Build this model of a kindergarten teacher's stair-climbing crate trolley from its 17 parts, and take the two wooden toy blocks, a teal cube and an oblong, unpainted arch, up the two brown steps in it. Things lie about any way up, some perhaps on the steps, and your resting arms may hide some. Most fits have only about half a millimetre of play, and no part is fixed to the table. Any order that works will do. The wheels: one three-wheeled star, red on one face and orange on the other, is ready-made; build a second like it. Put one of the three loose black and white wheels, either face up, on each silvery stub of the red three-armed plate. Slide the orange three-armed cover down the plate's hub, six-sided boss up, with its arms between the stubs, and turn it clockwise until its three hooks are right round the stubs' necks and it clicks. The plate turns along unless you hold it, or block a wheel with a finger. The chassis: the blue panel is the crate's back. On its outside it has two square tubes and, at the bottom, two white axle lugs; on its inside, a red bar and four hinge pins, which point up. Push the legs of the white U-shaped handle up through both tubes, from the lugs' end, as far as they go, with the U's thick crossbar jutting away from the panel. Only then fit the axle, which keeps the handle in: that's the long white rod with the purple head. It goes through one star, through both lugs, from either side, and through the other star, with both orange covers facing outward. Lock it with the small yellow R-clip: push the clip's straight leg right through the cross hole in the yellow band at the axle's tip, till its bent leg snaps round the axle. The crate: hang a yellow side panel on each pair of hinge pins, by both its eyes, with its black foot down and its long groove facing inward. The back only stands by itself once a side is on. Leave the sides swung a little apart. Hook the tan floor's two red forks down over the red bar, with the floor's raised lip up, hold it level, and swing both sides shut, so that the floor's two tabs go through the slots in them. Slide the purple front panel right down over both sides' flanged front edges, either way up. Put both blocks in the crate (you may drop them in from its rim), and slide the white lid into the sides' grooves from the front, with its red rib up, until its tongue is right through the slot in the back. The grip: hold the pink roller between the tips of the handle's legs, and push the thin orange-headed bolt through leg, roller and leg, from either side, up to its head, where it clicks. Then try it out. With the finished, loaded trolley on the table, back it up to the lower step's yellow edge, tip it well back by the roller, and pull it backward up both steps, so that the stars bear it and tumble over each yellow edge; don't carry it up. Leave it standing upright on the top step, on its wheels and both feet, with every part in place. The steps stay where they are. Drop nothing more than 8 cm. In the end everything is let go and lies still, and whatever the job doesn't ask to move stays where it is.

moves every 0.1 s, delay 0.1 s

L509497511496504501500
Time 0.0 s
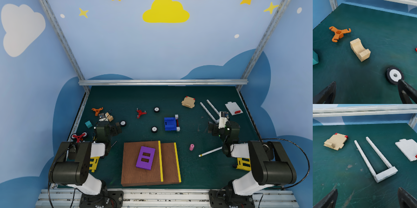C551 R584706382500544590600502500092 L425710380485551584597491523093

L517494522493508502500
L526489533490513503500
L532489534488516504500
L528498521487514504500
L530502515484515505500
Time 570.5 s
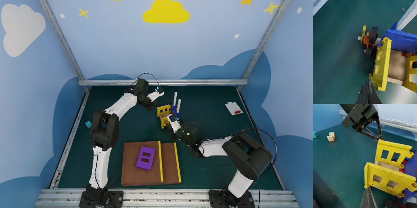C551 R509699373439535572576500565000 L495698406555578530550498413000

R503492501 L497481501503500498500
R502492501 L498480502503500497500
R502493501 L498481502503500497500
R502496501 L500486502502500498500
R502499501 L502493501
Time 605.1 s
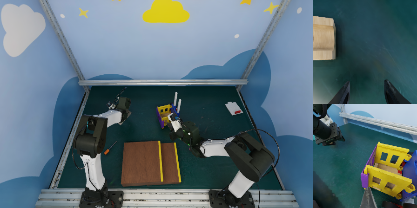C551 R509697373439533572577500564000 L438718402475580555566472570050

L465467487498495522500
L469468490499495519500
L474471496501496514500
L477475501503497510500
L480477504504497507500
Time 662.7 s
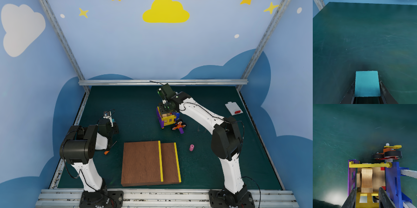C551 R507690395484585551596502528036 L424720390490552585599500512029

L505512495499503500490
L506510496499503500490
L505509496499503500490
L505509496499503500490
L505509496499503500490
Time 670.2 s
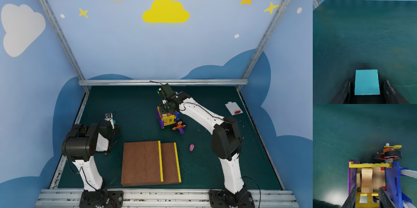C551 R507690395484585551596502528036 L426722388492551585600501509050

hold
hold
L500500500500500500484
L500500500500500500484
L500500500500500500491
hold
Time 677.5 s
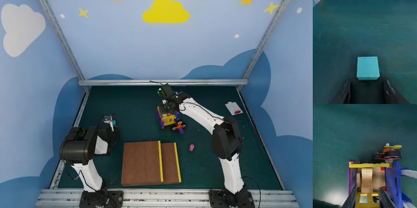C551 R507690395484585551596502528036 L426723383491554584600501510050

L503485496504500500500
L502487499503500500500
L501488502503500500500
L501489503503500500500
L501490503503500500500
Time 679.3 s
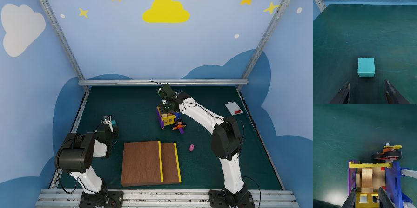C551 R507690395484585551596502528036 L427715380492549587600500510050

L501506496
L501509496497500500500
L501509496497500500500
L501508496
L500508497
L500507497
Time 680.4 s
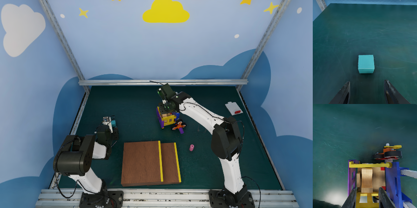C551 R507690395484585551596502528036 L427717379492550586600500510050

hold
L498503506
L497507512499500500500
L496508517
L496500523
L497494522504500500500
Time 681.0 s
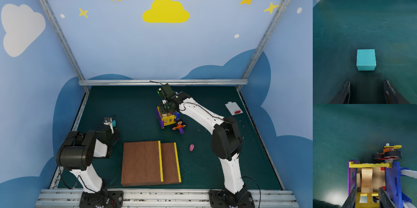C551 R507690395484585551596502528036 L427722380492555583600501510050

L496493520505500500500
L496493518505500500500
L496494518505500500500
L496493514505500500500
L496495513504500500500
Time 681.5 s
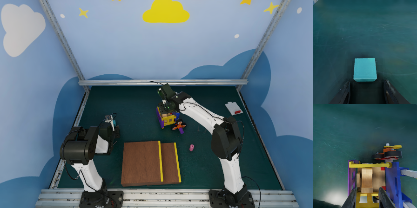C551 R507690395484585551596502528036 L427723385491554584600501510050

L496496513504500500500
L495497514503500500500
L496497511
L496497507
L496497505
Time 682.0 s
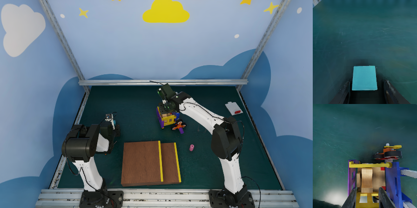C551 R507690395484585551596502528036 L427723387491553585600501510050

L496497505
L496497505
L497497505
L498497504
L500498502
L501498501
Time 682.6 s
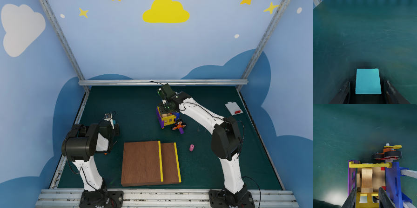C551 R507690395484585551596502528036 L426723388491552585599500510050

L500498501
L500498501
hold
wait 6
L500499501501500500484
L500499501501500500484
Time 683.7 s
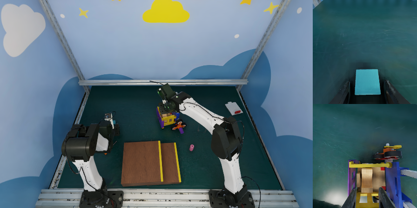C551 R507690395484585551596502528036 L426723388492552585600500510046

L500499501501500500491
hold
hold
hold
L500501499500500500467
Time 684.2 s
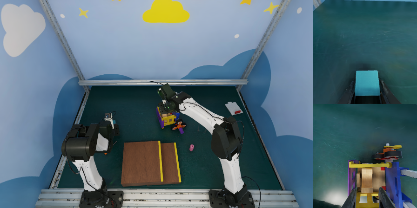C551 R507690395484585551596502528036 L426722389492551585600500510034

L500501499500500500467
L500501499499500500472
L500501499499500500472
L500501499499500500472
L500495499
L500490498
L500482498
L500475499
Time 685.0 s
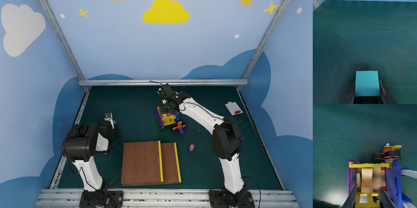C551 R507690395484585551596502528036 L426721388492552585600500510029

L500479500
L500488500
L500499497497500500490
L500501496497500500490
L500497499
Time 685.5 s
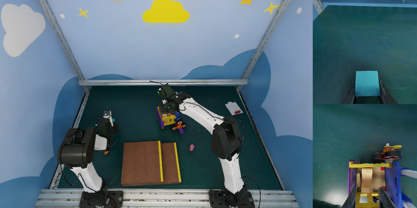C551 R507690395484585551596502528036 L426717388492553585600500510029

L500494501
L500495502
L500497502
L500498501
L500498501
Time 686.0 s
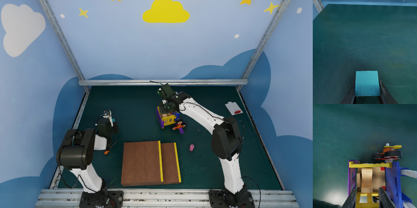C551 R507690395484585551596502528036 L426716388492552585600500510029

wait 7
R502489495 L505486505500502500490
R504477490 L510474509499504500490
R510459487502501501500 L522463516498510501490
R513440486504502503500 L532464518496515501490
R517421487508503506500 L545475517492520501490
R520412488510503507500 L554484515488524502490
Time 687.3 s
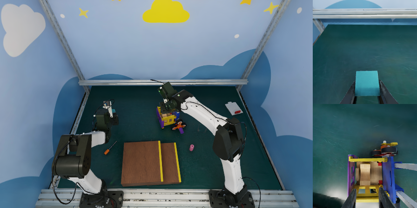C551 R509681392483584551596502528036 L431697398499546589600501500029

R523422489509504506500 L554492510488524502490
R526437490507505504500 L550495506489522502490
R528450491505505502500 L546503503489521502490
R535460490503507501500 L546506501488520502490
R540461489503507501500 L548507502489521502490
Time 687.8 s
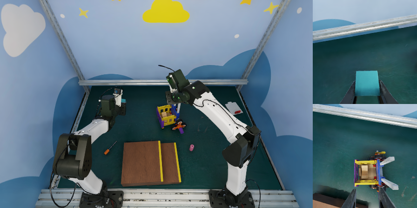C551 R515658389479578559596506526036 L448685404520549585597503475029

R543462488503508501500 L547508501490520502490
R543479489500508499500 L547509498490521502490
R541499490497508497500 L547509497491521502490
R539516491494508496500 L547509496491520501490
R534530491491507494500 L549509494492521501490
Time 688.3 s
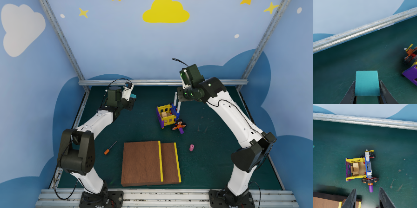C551 R528652386484578561598506518036 L462679407536552577589504455029

R529533492491506495500 L551510493492522501490
R522527493493505496500 L547512492492520501490
R515513495497504498500 L548513490493521501490
R508499498 L550514488493522501490
R506493499502502501500 L545515488493520501490
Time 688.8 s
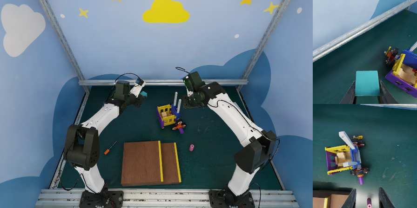C551 R537665383493586551599501513036 L480675407554553566575505434029

R505492499502502502500 L547516487494521500490
R505493499502502501500 L549517484494522500490
R505493499502502501500 L545517485494521500490
R505494499 L547519483494522500490
R503497500 L548520481494522499490
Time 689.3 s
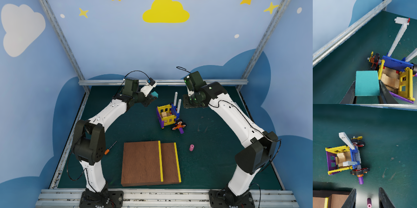C551 R537663383493585552599501512036 L495674405568552552558505419029

R502500501 L544521481494520499490
R501502501 L544527479494520499490
R500502501 L540530480494519500490
L536531481495518500490
L531529483495515500490
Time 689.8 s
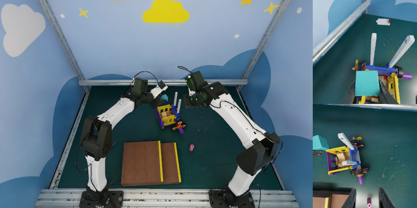C551 R538663383493585552599502511036 L508676401577551538542505409029

L524529485495512499490
L518528488495509499490
L514527490496507499490
L513527491496506499490
L513529490496506500490
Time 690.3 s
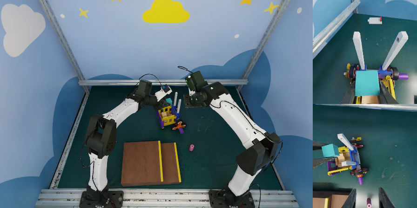C551 R538662383493585553599501511036 L513680399580551531533505406029

L513532489495506500490
L512535489494506500490
L511535489494506500490
L510531490494505500490
L509527489494505501490
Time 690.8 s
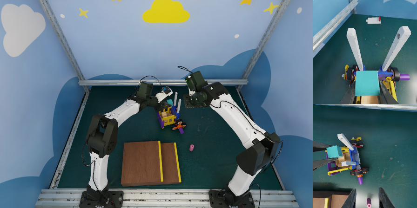C551 R538662383493585553599501511036 L514683398581550530532505405029

L509524489495505501490
L509524489495505501490
L509524489494504500490
L509524490494504500490
L507522491494503500490
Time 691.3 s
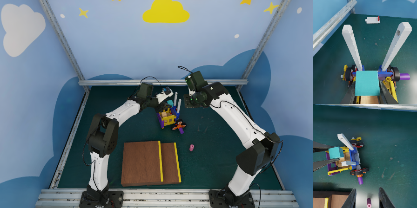C551 R538662383493585553599501511036 L515685398582550528530505405029

L504515494495502500490
L501505497
L500498500
L499497500
L499497501
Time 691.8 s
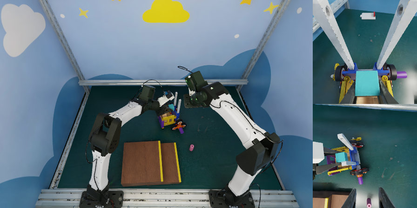C551 R538663383493585553599501511036 L517690396582552523527500404029

L499497501
L499498501
L499497501
L499498501
L499498501
L499498501
L500498500
L498502502
L497506503502499500490
L497506503
L498510502
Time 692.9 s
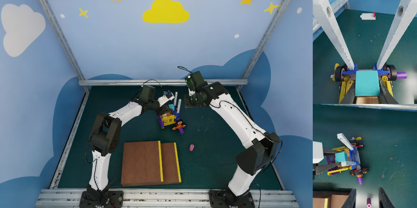C551 R538663383493585552599501511036 L517691395583551523527500404029

L498511502
L498512502
L498514502
L498515502
L499516502
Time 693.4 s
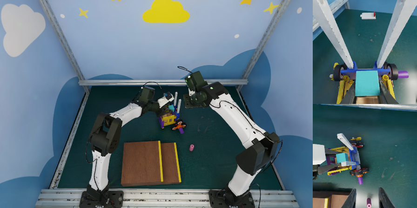C551 R538663383493585552599501511036 L516692395583551524527501404029

L499516502
L498515502
L498513502
L498512502
L498512502
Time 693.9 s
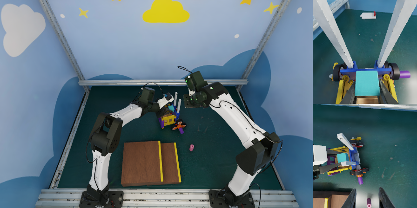C551 R538663383493585552599501511036 L517693396583550524527502404029

L498512501
L498511501
L498507501
L499502502
L499500502
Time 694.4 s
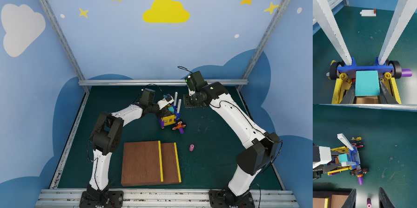C551 R538663383493585553599501511036 L516697395583551523527500404029

L499499502
L499499502
L499500501
L499500501
hold
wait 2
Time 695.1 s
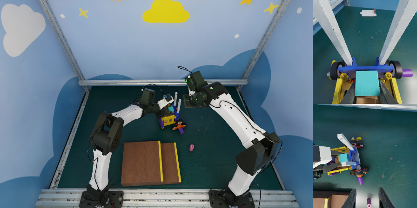C551 R538663383493585553599501511036 L516697396582551524528501404029

L499499500500500500514
L499499500500500500510
L499499500500500500508
hold
hold
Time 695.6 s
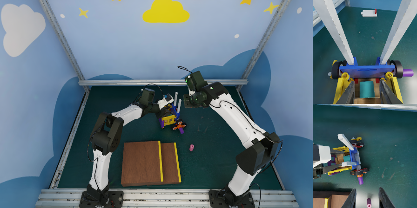C551 R538663383493585553599501511036 L516696396582551525528501404036

hold
L497498497
L494497496
L488493494
L484491492
L482488492
L481481490
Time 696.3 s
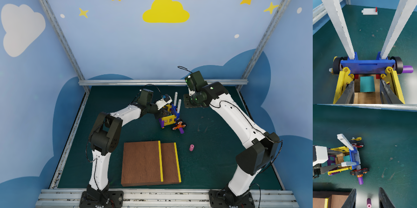C551 R538663383493585553599501511036 L512698396581553525530500404037

L481472488501503498500
L488472489502503498500
L495476490502504498500
L501483490501504498500
L504487489500504498500
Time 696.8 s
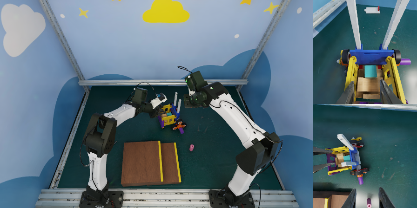C551 R538663383493585553599501511036 L506694395581553526530501405037

L504487490500504498500
L504486491500503498500
L503487492501503498500
L503489494501502498500
L502494497
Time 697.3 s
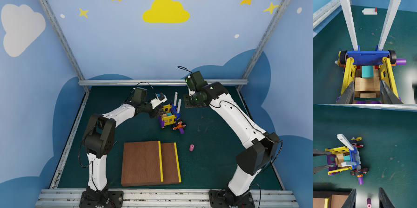C551 R538663383493585553599501511036 L507691394582551525528501404037

L501500498
L500503500
L500503500
L500503501
L500503501
L500502501
L500502501
L500502501
L500502501
L500502501
R500494501501500501500 L500502501
R500487501 L500502501
R501477503503501501500 L500502501
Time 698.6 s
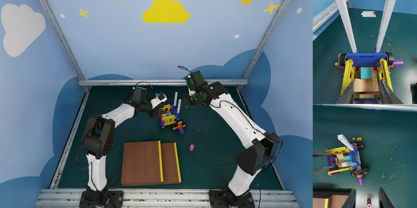C551 R538661384493584553599502511036 L507690393583551524528501404037

R503473502503502501500 L500502501
R515468505502508501500 L500502501
R526464509502514502500 L500502501
R538473513500520502500 L500502501
R546487514498524502500
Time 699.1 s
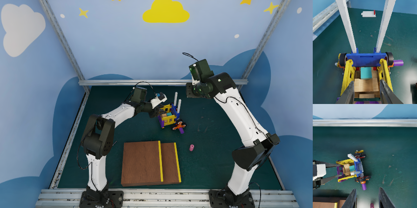C551 R541643390492577564600508502036 L507690393583551524528501404037

R537502507495519500500
R536511508495519500500
R538513510495521501500
R533509509497518501500
R537510511498520501500
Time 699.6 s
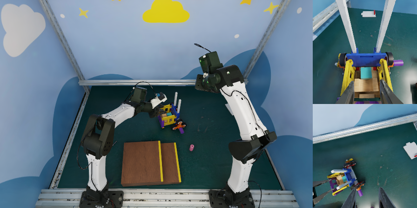C551 R555642395506578562597511478036 L507690393583551524528501404037

R538512511497520501500
R532511509498518501500
R537514511498519501500
R538517509497520501500
R535516508497518501500
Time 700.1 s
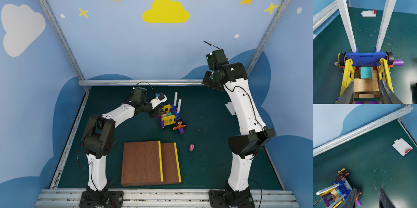C551 R567645399516578560590513458036 L507691393582551524528501404037

R538519510497520500495
R539519509498521501495
R536516506499519500500
R540516506499520500500
R541519506499520500500
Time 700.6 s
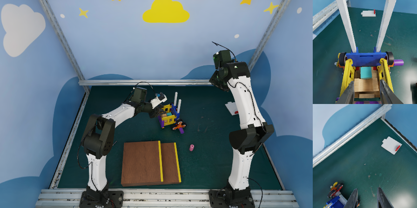C551 R579650403526580554579514441032 L507691393582551524528501404037

R537521507498518500500
R540524507498519500500
R541526507498520500500
R538524506499519500500
R540527504499520500500
